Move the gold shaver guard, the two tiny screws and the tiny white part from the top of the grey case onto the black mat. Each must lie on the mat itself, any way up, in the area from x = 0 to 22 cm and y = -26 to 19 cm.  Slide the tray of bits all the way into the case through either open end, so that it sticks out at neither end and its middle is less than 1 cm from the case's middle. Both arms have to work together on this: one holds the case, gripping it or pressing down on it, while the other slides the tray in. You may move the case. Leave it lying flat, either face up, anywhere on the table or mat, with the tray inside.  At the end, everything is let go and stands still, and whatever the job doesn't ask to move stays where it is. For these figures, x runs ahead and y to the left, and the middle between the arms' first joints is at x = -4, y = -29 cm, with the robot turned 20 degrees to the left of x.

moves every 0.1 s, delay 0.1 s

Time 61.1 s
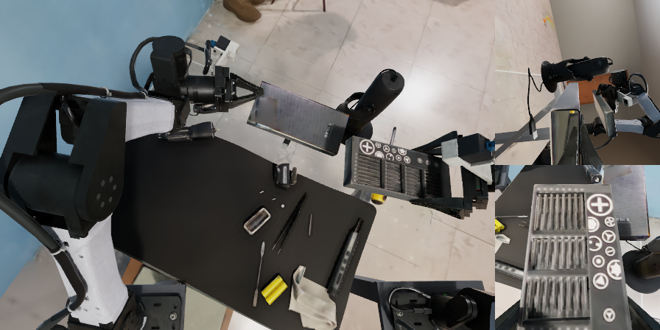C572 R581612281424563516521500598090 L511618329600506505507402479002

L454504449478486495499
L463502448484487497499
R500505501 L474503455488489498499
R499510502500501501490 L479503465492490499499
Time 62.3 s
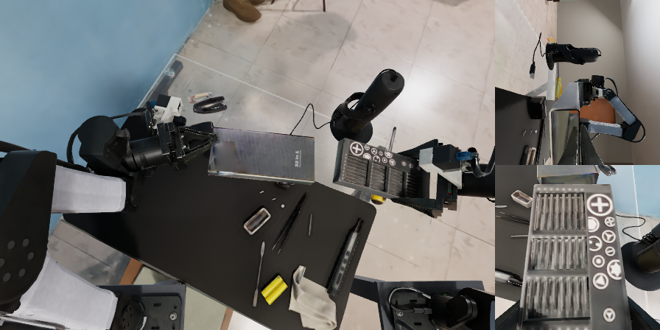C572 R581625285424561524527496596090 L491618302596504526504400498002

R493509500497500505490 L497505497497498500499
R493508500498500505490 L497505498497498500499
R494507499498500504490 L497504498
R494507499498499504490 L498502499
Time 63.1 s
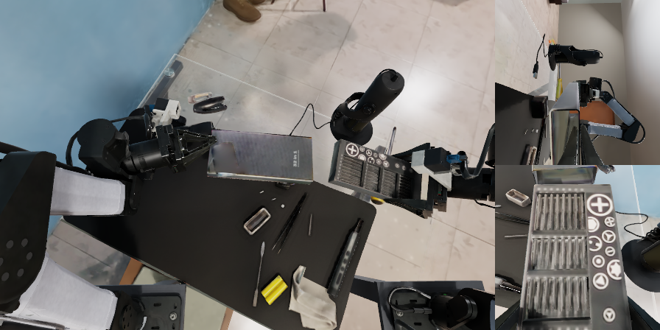C572 R580629285423559525529497596090 L490619302596504528504400501002

R495501499499499503490
R495501499499499503490
R496501499499499502490
R497501500
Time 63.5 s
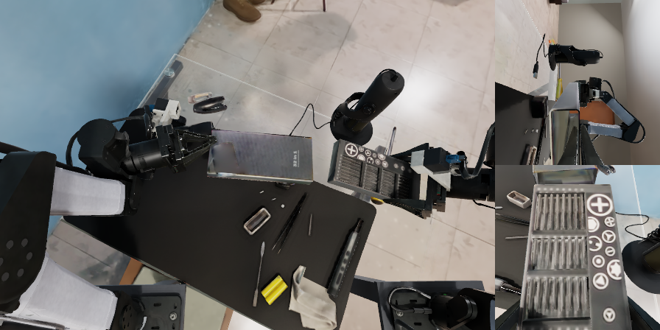C572 R579629285422558524529498596090 L490619302596504528504400501002

hold
hold
hold
hold
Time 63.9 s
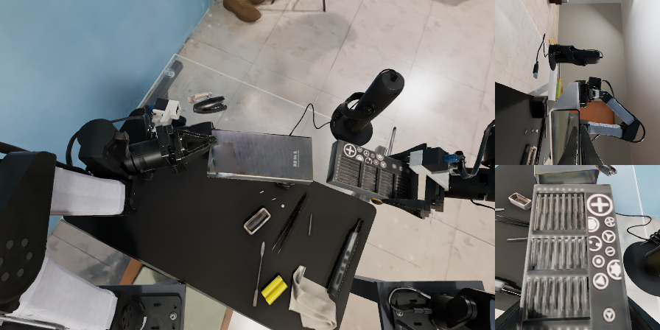C572 R579630285422558524528499596090 L490619302596504528504400501002

R496501502500499501490
R492501503
R489502504499498501490
R488502504499498502490
R488502504
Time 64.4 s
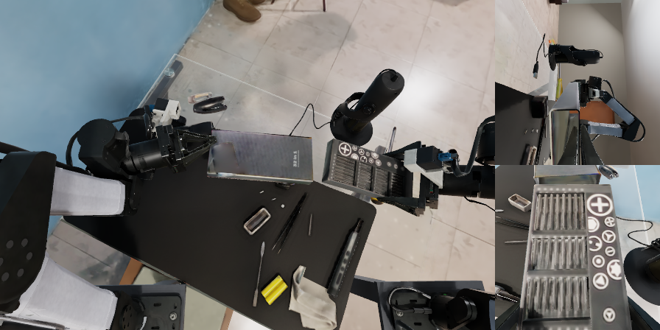C572 R576630286421557522526498597090 L490619302596504528504400501002

R489501505499499502490
R489501502
R490502501
R491502500
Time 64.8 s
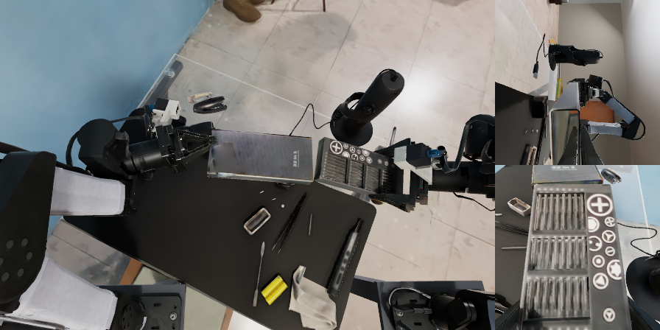C572 R572631288419555521524497597090 L490619302596504528504400501002

R493503498497501500490
R494504497497502498490
R496505498498502497490
R496501498498500495490
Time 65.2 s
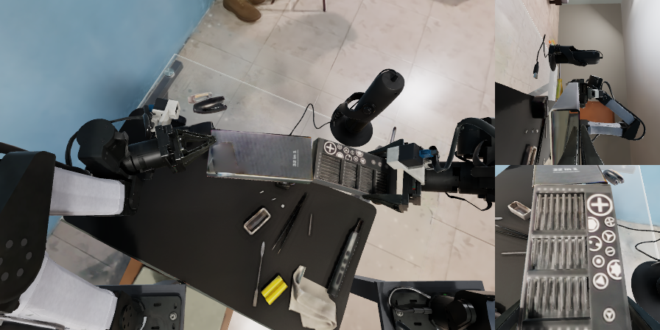C572 R569632287419555520524500597090 L489619302596504529504400501002

R498496499499500492490
R499492502500498488490
R500487507503497485490
R499486513505495485490 L500499502
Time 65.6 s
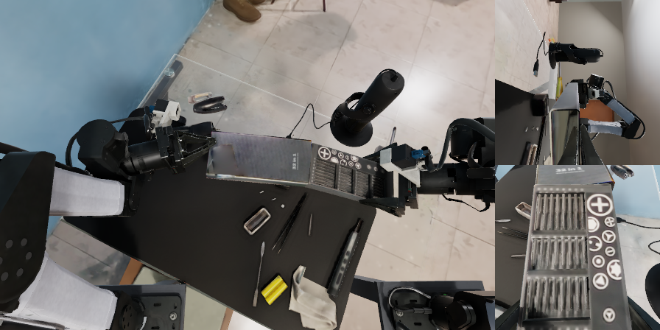C572 R567631285420559515522505597090 L490619301596504527504400501002

R498488514506495487490 L500499503
R496490515506494488490 L500499503
R495490516505494489490 L500499503
R491491518505494490490 L499499503
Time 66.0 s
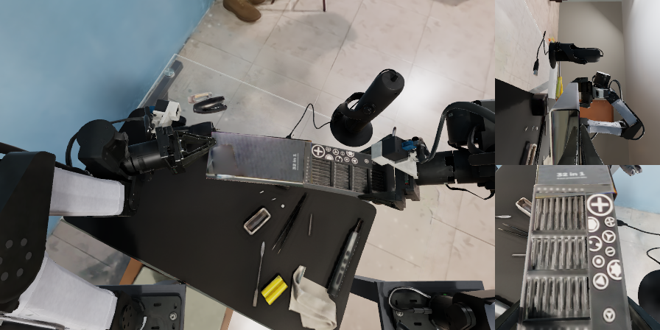C572 R564628287426566511517503598090 L490619301596504527504400502002

R488491518505494490490 L499499503
R481493515505496492490 L500499502
R476495514504498494490 L500499502
R474497511503500496490 L500499502
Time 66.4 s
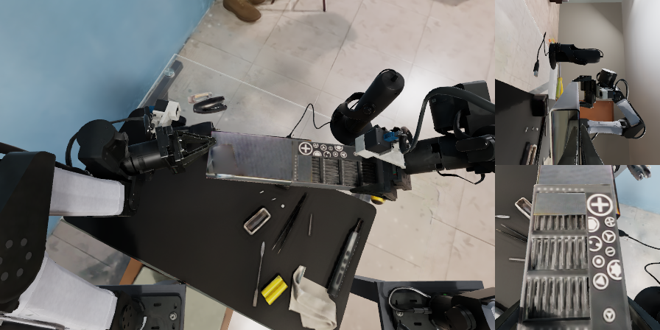C572 R558626290429570507510501599090 L490619301596504528504400502002

R473498510502501496490 L500499502
R478498509502502496490 L500499502
R482499509502502496490 L500499502
R486499508502502496490
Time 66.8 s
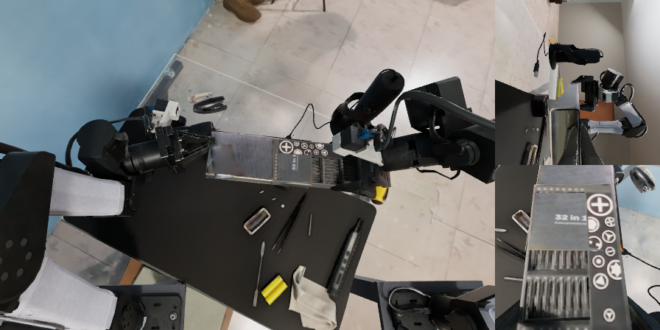C572 R549626291429570506509500600090 L490619302596504528504400501002

R488498509502502496490
R491498509503501496490
R492499509504501496490
R493499509504501496490
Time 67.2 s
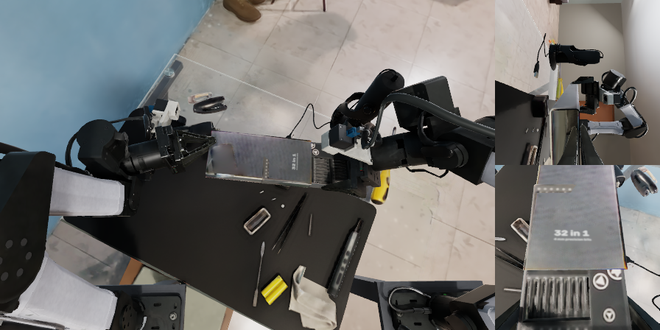C572 R545625291429570506510502599090 L489619302596504528504400501002

R494499508504501496490
R497500508504500496490
R499500508504500496490
R500500508504500496490
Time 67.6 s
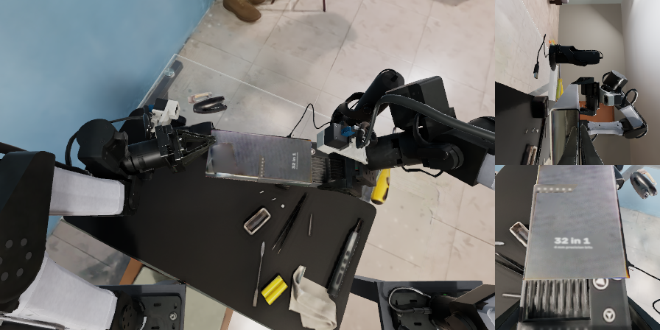C572 R543625291429570507511502599090 L489619302596504529504400501002

R500500507504500496490
R500500507504500496490
R501501506504500496490
R503501505503500497490
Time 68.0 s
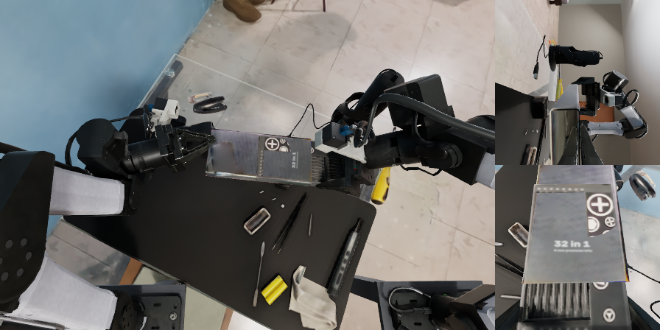C572 R542625292430571507510500599090 L489619302596504529504400501002

R503502504502500497490
R504502504 L500500498
R504503503 L500500498
R503502502 L500500498
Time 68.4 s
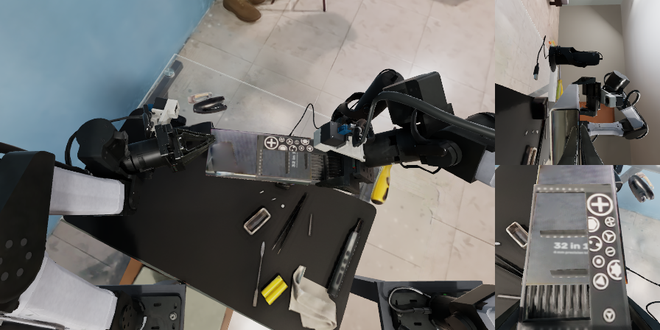C572 R542624292430571507509499600090 L489619303596504529504400501002

R503502501 L500500498
R503502501 L500500498
R503502501 L500500498
R503502501 L501500498
R503502501 L501500498
R502502501 L500500498
R502502501
R502502501
R502502501 L501500498
R501501501 L501500498
R501501500
hold
R501501500500501500514
hold
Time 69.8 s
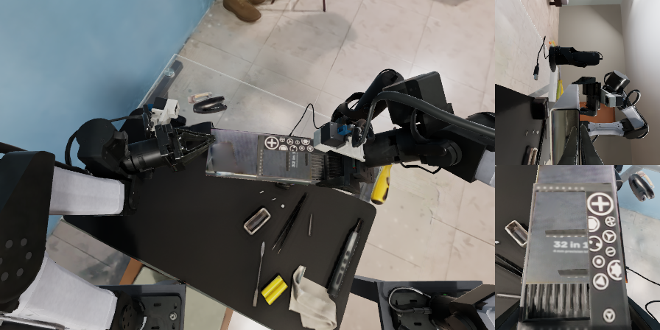C572 R542625292431572508509498600090 L489619303596504529504400500002

hold
R497498497498500503500
R496497496498499504500
R496497496498499504500
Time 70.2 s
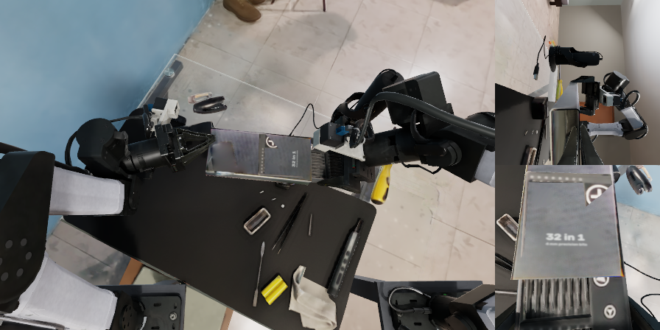C572 R544626294434574510511496599091 L489619303596504529504400501002

R495490496498499504500
R495483495498499504500
R496473496498499503500
R495461500500500504500
R505460505504500509500
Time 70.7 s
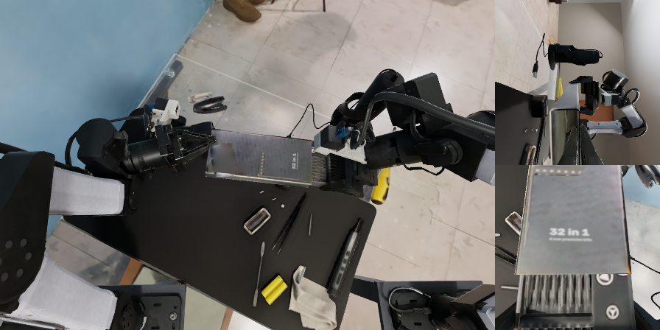C572 R544626291435576505510502599091 L490619302596504528504400501002

R517466505506499514500 L499501501
R531478501504498517500 L499502501
R538489495503497518500
R533494490503495517460
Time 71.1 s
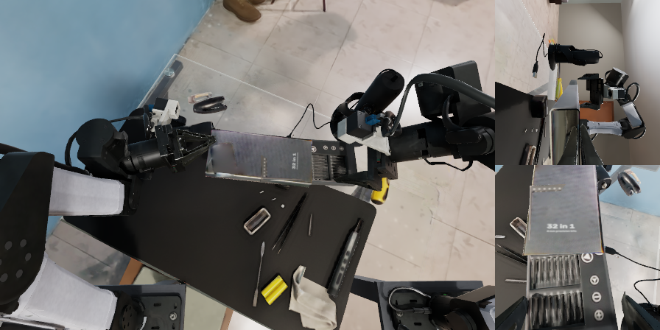C572 R552620293429570509514501599091 L489619302596504528504400501002

R525492491505494517460
R515489493506493514470
R511490494505494512488
R506493495504495510494
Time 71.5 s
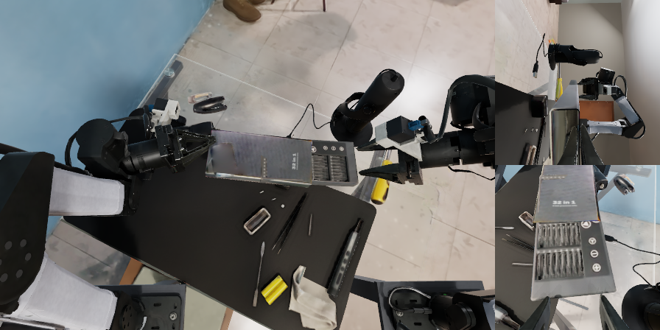C572 R563621292421561508512502599044 L489619302596504528504400501002

R504495497503497508500
R501495497502497507500
R499496496500498505500
R498496497500499504500
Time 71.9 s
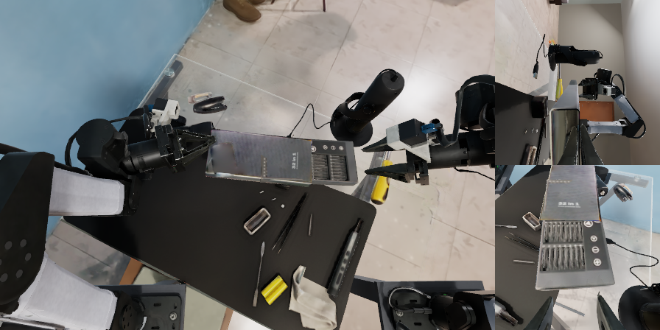C572 R565620292418557508509499600041 L489619302596504528504400501002

R498495498500499504500
R498495497499499504500
R498495497499499504500
R499496499500500503500
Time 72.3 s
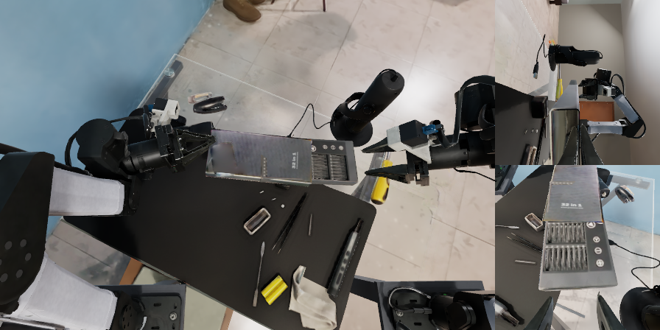C572 R564620291418556507508500600041 L489619302596504529504400501002

R500497500
hold
hold
hold
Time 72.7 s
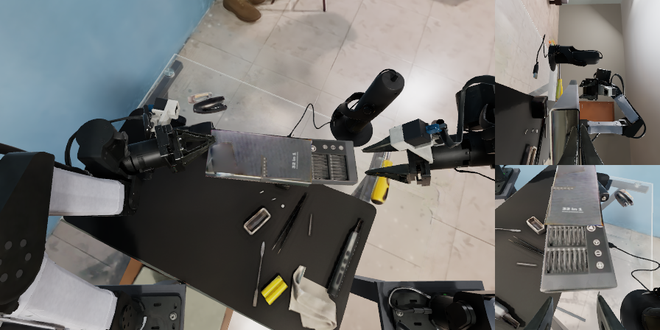C572 R564619291416554507508500600041 L489619302596504529504400501002

hold
R502506498
R503511496500501499500
R503514495
R502515497
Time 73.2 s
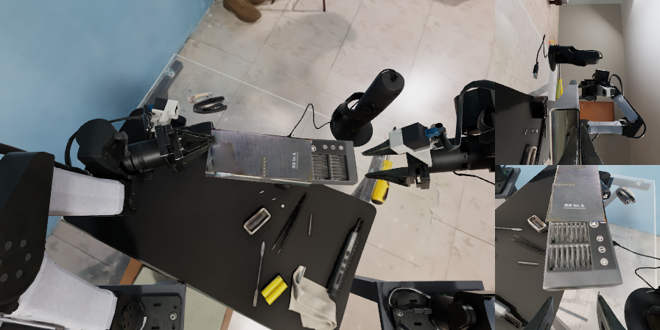C572 R565621290416554507509501600041 L489619302596504529504400501002

R499513500
R495513501
R490509501
R486506500
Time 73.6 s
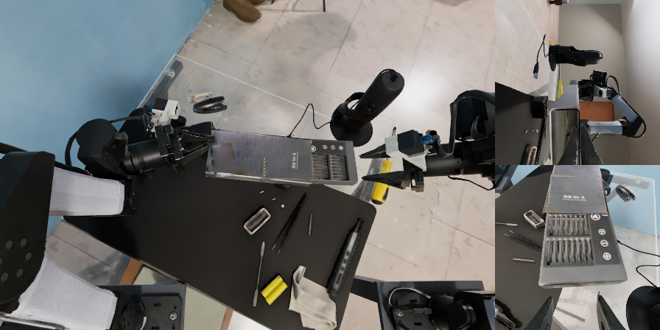C572 R565625290416554509510498600041 L489619302596504529504400501002

R478503499497501498500
R473502499497501498500
R466499500496502498500
R461496501496502498500
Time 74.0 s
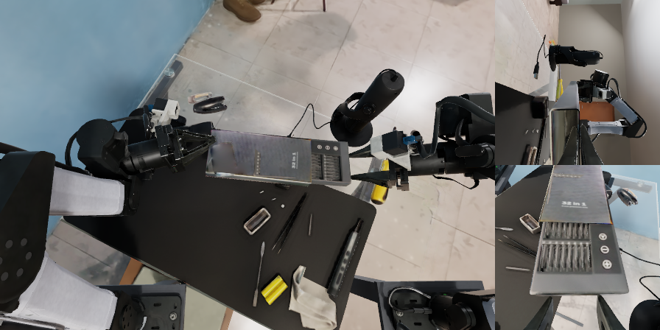C572 R558626291416553509508497600041 L489619302596504529504400501002

R463495501496503498500
R468496501496504498500
R477497502496504497500
R482499502496504497500
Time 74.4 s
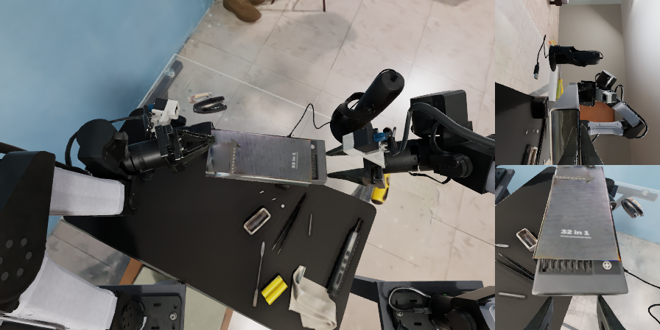C572 R547625291416553507508498600041 L489619302596504529504400501002

R487498504498503497500
R488497505500503498500
R491497506
R493497506
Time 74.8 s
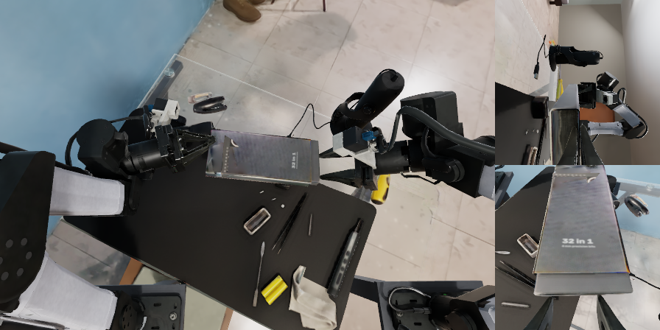C572 R543625290416554507510502600041 L489619302596504529504400501002

R495497505
R495497505
R495497505
R496497505
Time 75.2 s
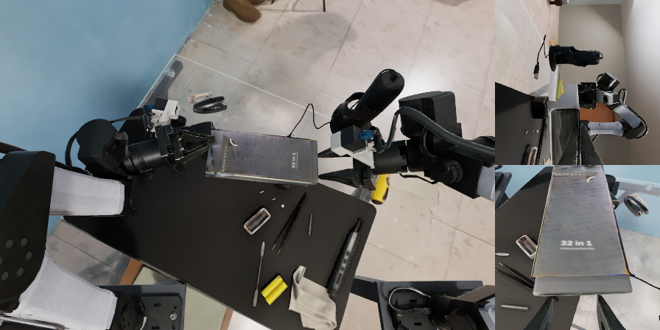C572 R543625290417555508510502599041 L489619302596504529504400501002

R497496505
R498496504
R498496504
R499497503
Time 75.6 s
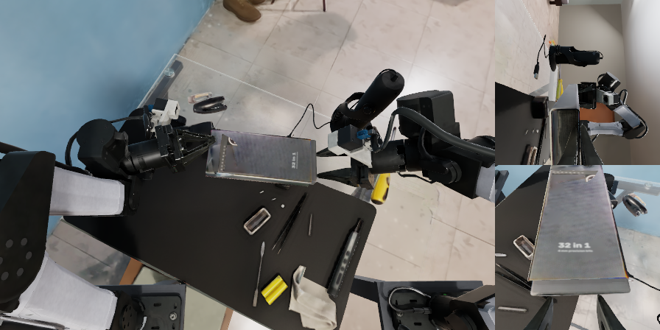C572 R542625291418556509511501599041 L489619302596504529504400501002

R499498501
hold
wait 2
L494498499
L487497498
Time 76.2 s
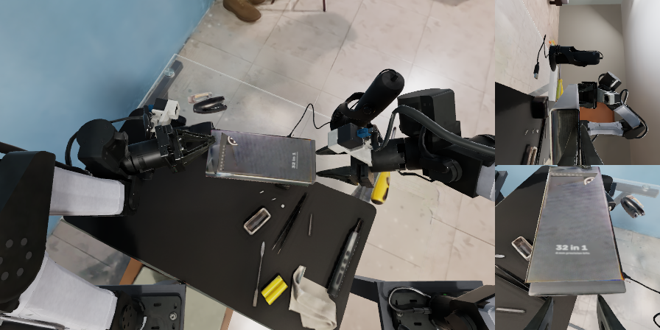C572 R542624292417556509511500599041 L489619302596504529504400501002

L482497495501498500499
L478494494503496500499
L473493489504492501499
L467491486505488501499
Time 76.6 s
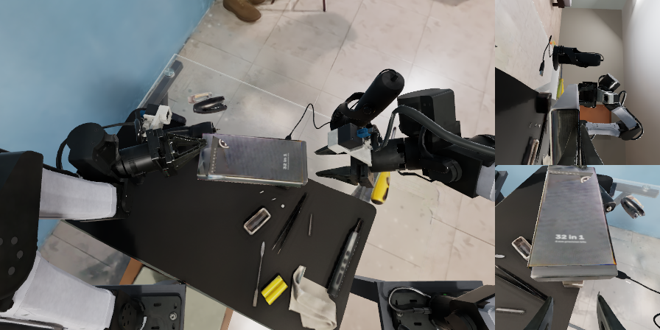C572 R542624292417556509511500599041 L484620301595505532503400506002

L460492482506484502499
L456495481505482502499
L459496481505483502499
L464497482505485503499
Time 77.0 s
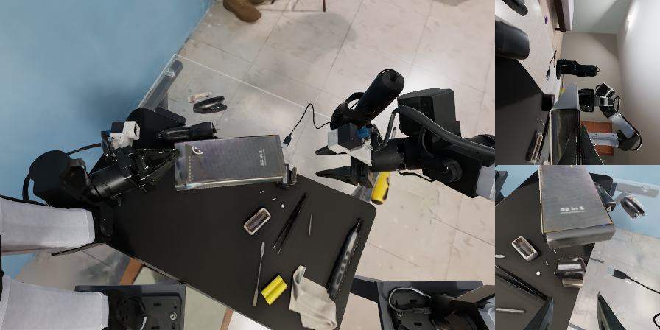C572 R542624292417556509511500599041 L470620295587505549503400506002

R495500501500499500460 L468500481504487503499
R490500502500498500460 L469501480504488504499
R479500506500496500485 L469503479505489505499
R471500510500496500500 L470502478508490508499
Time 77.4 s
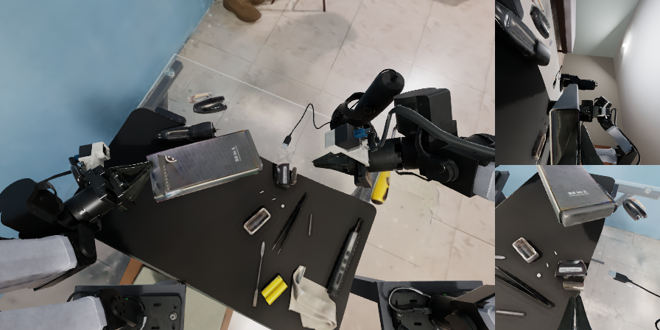C572 R540624292417555508509500600000 L458622289576507565499401512002

R460500513499494500500 L476502480511491511499
R454501515499494499500 L479498485516493515499
R451504518499493499500 L482500492518498516499
R451506519499492498500 L484504496517501515499
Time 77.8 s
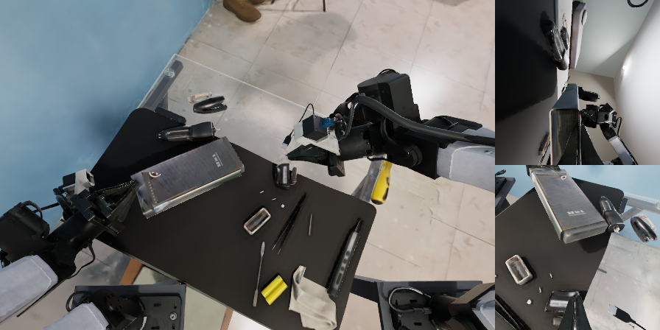C572 R525623296416554500499499600000 L450628282565514574496402521002

R459509518499486498500 L489508500518503515499
R466511515500480498500 L492512503519503516499
R471510514502475501500 L495511503514503514499
R472509513505471504500 L497510502507502510499
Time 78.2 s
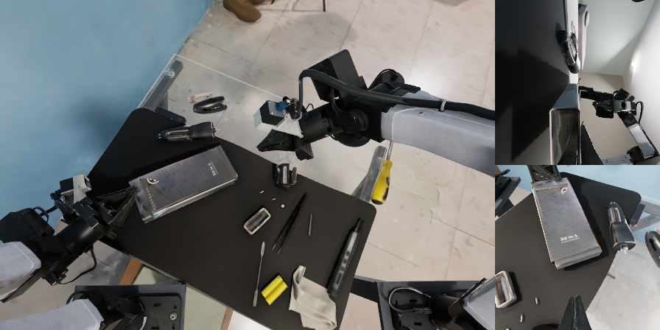C572 R512627301420558484485507599000 L448634281565516575508401514002

R476507511506471506500 L498510501502501511499
R479507509508472508500 L497515502497501514499
R484508507508476508500 L497518501494500516499
R486510505508480508500 L497521501492500520499
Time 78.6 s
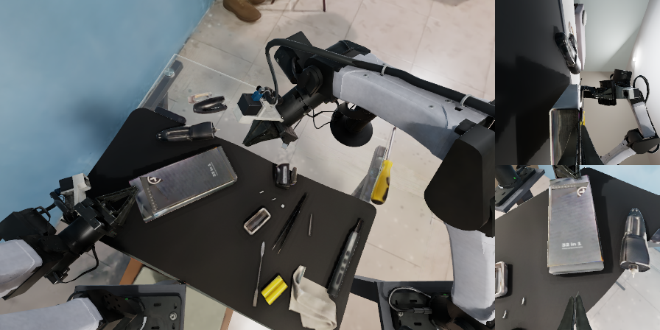C572 R505630305428557462459510591000 L448634281565515574513401509002

R489515503507486507500 L497524500490499521499
R491518502506491506500 L496528499488498520499
R495518499502495504500 L495530497488498520499
R497517498500497502500 L494531497488498520499
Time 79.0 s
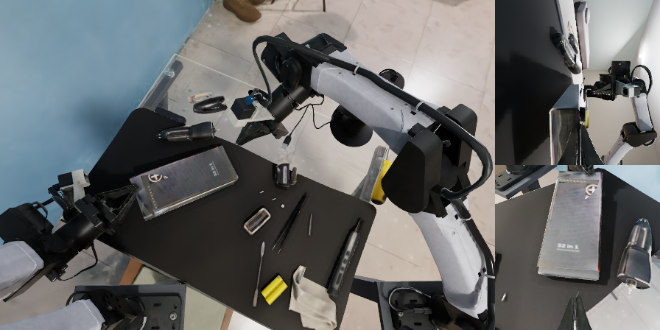C572 R501634306431557455447502585000 L448633282565519573518402509002

R498515498499497502500 L494532496488498520499
R499515498 L493532496488498520499
R499513497 L493533496488497520519
R500512497 L492533496488497521519
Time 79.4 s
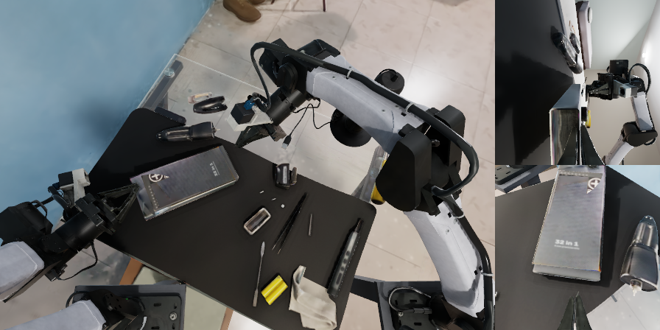C572 R501637307431556455446501584000 L448634282564523573522403512005

R500510496 L493526495489498519512
R501510495 L495514497493500516500
R501510495497499499500 L496509497494501516500
R502510494497499499500 L495508498494502517500
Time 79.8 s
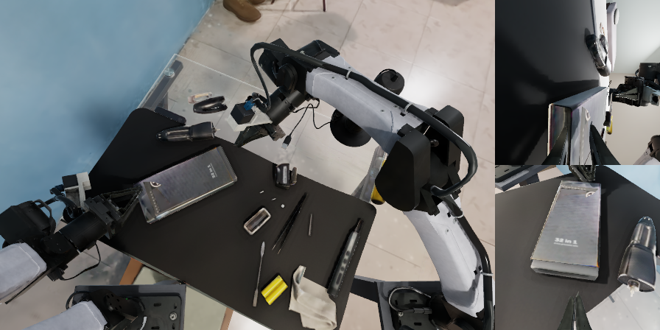C572 R500637307430556455445499584000 L447641281557542571536410524020

R501510495497499499500 L495509498494502516500
R502510495497499499500 L493509499495501516500
R502510495497499499500 L492507500496501514500
R501507496 L493505500496501512500
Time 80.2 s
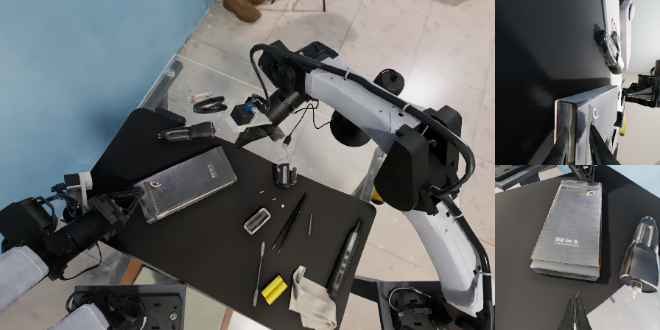C572 R500638307431556455445499583000 L446643280553551568546416528020

R501504497 L494504500497501509500
R501502498 L493503502499501509500
R501501498 L494502503499501507500
L494502502499501507500
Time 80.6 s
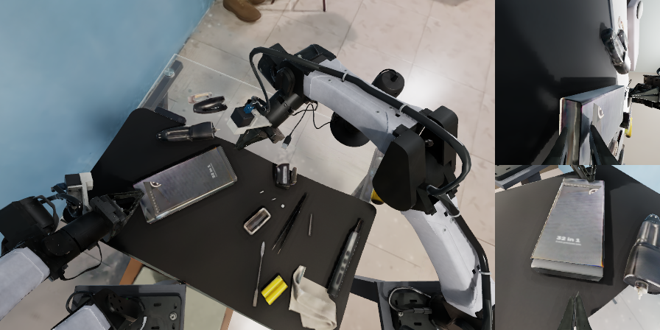C572 R500639306431555454444500583000 L446643279551555566549418530020

L494502502499501507500
L494502502500501506500
L495502501500500504500
L497502500
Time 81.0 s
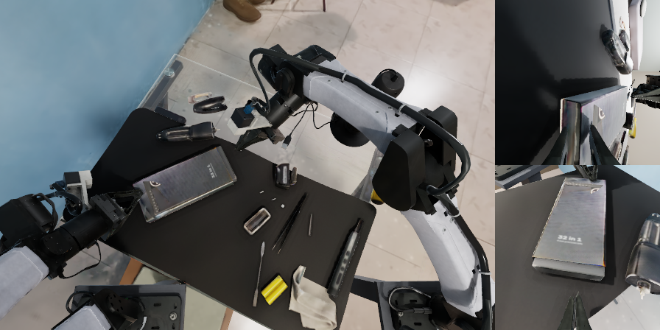C572 R501640306431555453444501583000 L446643280549557566552420530020

L498502500
L498501500
L498501500
hold
hold
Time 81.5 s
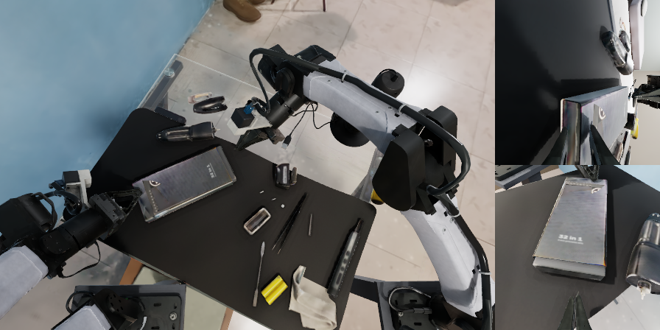C572 R501640306431555453444501583000 L445643280549557566553421529020

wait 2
R496504499
R493508498
R490512496
R487514496
R488514496
R489513496
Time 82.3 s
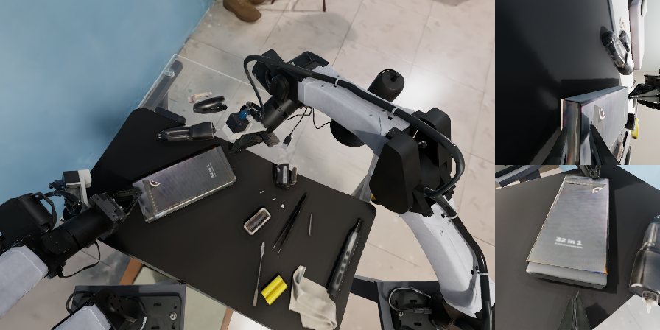C572 R497642304431555453443500582000 L445643280549557566553421529020

R490510496
R490508496
R491506496
R491505497
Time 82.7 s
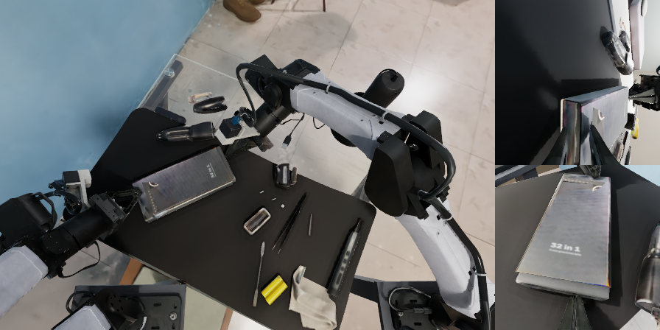C572 R494644303431555453444500583000 L445643280549557566554421529020

R492504497
R492504497
R492504498
R493504498
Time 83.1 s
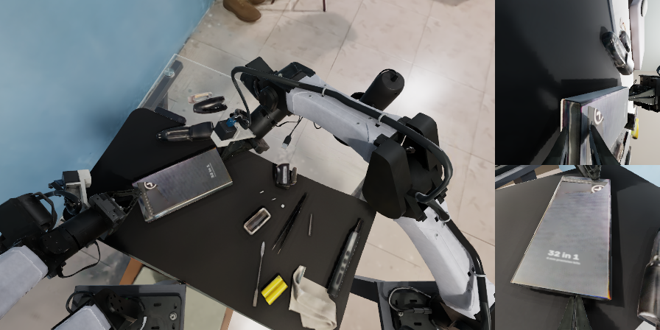C572 R492645302431555453444501583000 L445643280549557566554421529020

R495504499
R496504500
R496503500
R496503500
